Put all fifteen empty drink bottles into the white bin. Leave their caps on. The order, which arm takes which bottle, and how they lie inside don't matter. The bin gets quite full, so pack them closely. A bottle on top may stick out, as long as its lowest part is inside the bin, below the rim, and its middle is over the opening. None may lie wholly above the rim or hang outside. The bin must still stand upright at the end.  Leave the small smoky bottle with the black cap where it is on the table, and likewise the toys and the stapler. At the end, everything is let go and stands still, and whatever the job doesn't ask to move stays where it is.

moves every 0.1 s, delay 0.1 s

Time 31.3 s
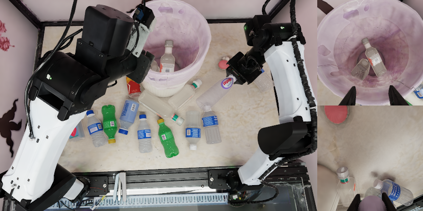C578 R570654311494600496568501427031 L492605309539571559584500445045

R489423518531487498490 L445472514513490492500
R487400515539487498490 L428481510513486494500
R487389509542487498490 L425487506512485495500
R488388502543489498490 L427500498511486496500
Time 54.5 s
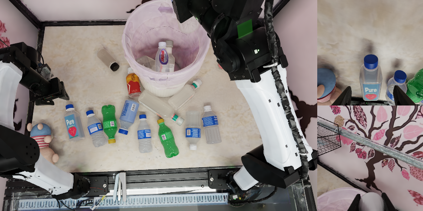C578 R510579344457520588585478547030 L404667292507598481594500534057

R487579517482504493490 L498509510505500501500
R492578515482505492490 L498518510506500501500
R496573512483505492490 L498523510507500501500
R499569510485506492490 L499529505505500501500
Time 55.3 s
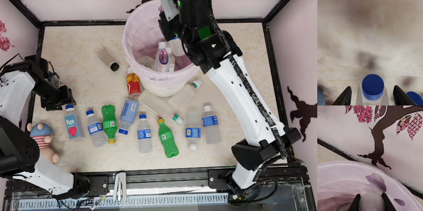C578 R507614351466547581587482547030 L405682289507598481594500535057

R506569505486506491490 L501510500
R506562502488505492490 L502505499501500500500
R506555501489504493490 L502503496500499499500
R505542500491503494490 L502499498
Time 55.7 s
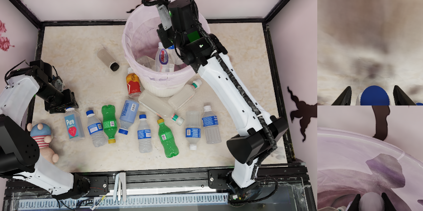C578 R507631353472558577587482545030 L405687288507598481594500535057

R504531500494502495490 L501498499
R505525499495502496490 L501497501501500500487
R505521498495502496490 L501496502501500500487
R504518499496502496490 L501496503501500500493
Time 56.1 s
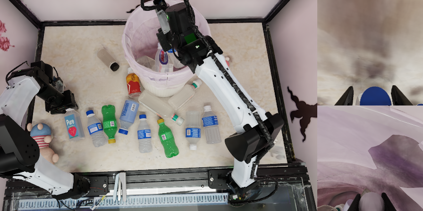C578 R508636353474561575587482545030 L405688287507598480594500535045

R504517499496502497490 L501496502
R504517499496502497490 L500496502
R504517499496502496490 L500496502
R503516499496501496514 L500496502501500500460
R503513499497501497512 L501497502501500500460
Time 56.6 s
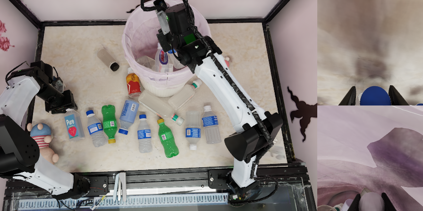C578 R508639353476563574588481544030 L405687287507598481594500535031

R501506499499500499510 L500497502501500500470
L500498501501499500471
L500498501500499500471
R500496500
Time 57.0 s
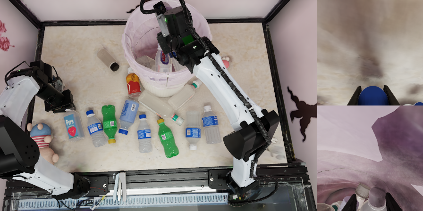C578 R509641352477565573587481544041 L405687287507598481594500535030

R500495499501500500500 L501498497498500499490
R500495498500500500500 L502498493496500499490
R500491494499499501500 L503490488494500498490
R500488490 L504482485493500498490
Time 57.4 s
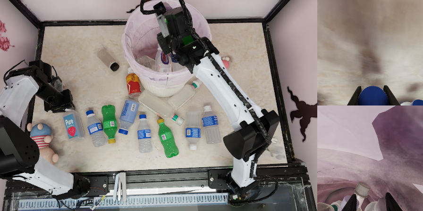C578 R509642352478565572587481544041 L405685286507598480594500535030

R500474482498498503500 L504463484494500498490
R500459475499498505500 L504446484495501498490
R501445467499497507500 L503433487500501500490
R501433462501497509500 L503429488504501501490
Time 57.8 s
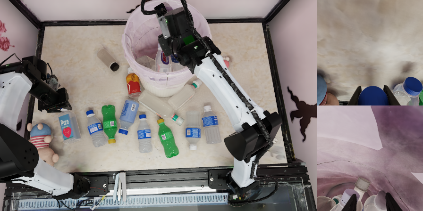C578 R511639348478568570588482545041 L406671286507598480594500535030

R503432454500496510500 L502445492506500501490
R504435449497496510500 L500462498507500502490
R509443438493495508500 L499484499503500501490
R512452429490495507500 L499498499
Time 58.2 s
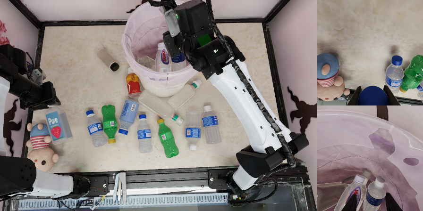C578 R513622338473566570588488546041 L406655285505599490594499535030

R517462421487495505500 L499503499
R520469417485495504500 L499504500
R517478435489496503500 L499504501
R512486455493497502500 L499504501
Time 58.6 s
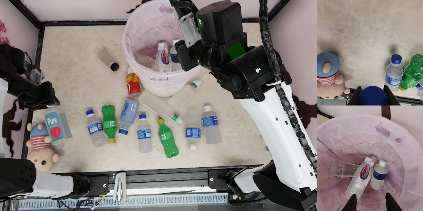C578 R520606316467570564587496549041 L406654285505599490594499535030

R504496474495497501500 L499504501
R500502484496497501500 L499504501
R498502488497497501500 L499504501
R497499490498497501500 L499504501
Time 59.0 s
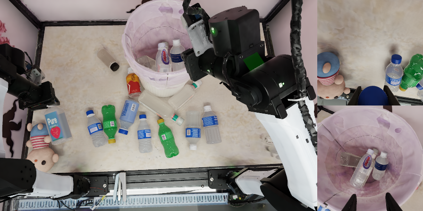C578 R522607311467572561587497550041 L406654285505599490594499535030

R498494490499498502500 L499503501
R498493490500498502500 L499503501
R498492492 L499503501
R499493494 L499502501
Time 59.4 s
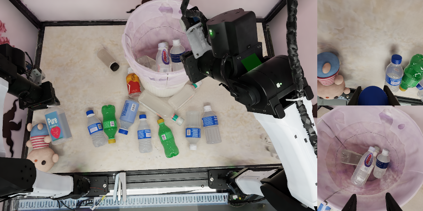C578 R521606310466572560586498551041 L406654285505599489594499535030

R500496497
hold
hold
hold
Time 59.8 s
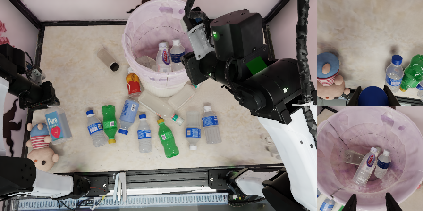C578 R521605309465572560586499551041 L406655285505599489594499535030

hold
R513496503501505499500 L499496517508499502490
R527492506503509499500 L498491535515498505490
R554489506503517498500 L503476558526498507490
R577488505502523497500 L509463574534498508490
R585506500496525495500 L519451578537499507490
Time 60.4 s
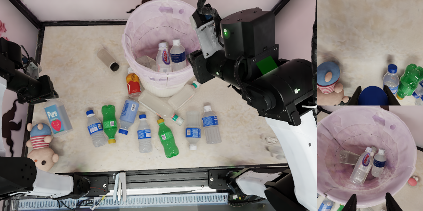C578 R529603310469571564589499545041 L405651294501600503593498536030

R580526495489523494500 L523444576538500506490
R559556492479517495500 L526437569538499504490
R543574491472512497500 L528433564537499502490
R525586487468506500500 L531426558537499500490
